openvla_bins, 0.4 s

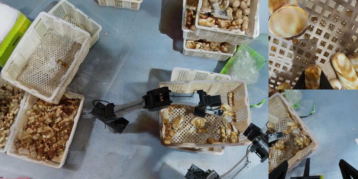R 575 206 1534, 27 -10 96, 81 56 -17, 95. L 380 128 1900, 18 34 92, -32 91 -27, 25. Camera 2209, 0 -29 -96

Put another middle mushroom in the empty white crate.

128 128 128 128 128 128 255 131 120 106 128 127 128 61
